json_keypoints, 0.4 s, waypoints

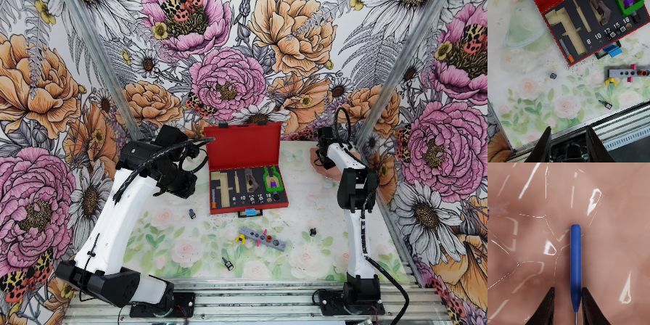R 588 -370 35, 38 -37 -85, -90 -37 -24, 28. L 253 216 305, 31 -13 -94, -41 -91 0, 34. Camera -137 54 881, 65 -1 -76, -1 -100 1
{"right": {"points": [542.6, -324.9, 136.3, 609.5, -360.8, 40.3, 566.8, -378.4, 28.9]}, "left": {"points": [215.3, 232.6, 417.7, 241.6, 191.8, 304.7, 263.5, 241.0, 304.8]}}

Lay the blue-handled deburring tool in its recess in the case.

{"right": {"points": [543.2, -329.7, 128.4, 606.3, -368.0, 31.0, 564.1, -385.3, 21.6]}, "left": {"points": [215.3, 232.6, 417.4, 241.5, 191.9, 304.4, 263.3, 240.9, 304.5]}}
